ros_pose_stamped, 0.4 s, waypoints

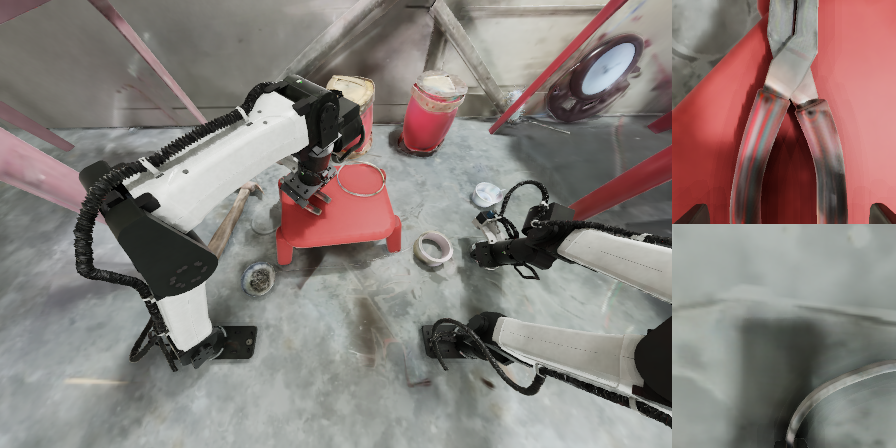R 221 -414 14, 25 3 -97, 11 -99 -1, 4. L 340 78 176, 22 21 -95, 78 -62 4, 75. Camera 41 5 564, 47 0 -88, 0 -100 -1
right_pose: {position: {x: 0.2214, y: -0.4138, z: 0.0140}, orientation: {x: -0.990, y: -0.056, z: -0.128, w: 0.010}}
right_gripper: {position: 0.0037}
left_pose: {position: {x: 0.3402, y: 0.0777, z: 0.1761}, orientation: {x: -0.888, y: -0.433, z: -0.146, w: 0.050}}
left_gripper: {position: 0.0750}

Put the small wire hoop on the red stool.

right_pose: {position: {x: 0.2212, y: -0.3865, z: 0.0655}, orientation: {x: -0.990, y: -0.064, z: -0.125, w: 0.007}}
right_gripper: {position: 0.0000}
left_pose: {position: {x: 0.3451, y: 0.0907, z: 0.2165}, orientation: {x: -0.888, y: -0.426, z: -0.173, w: 0.000}}
left_gripper: {position: 0.0734}
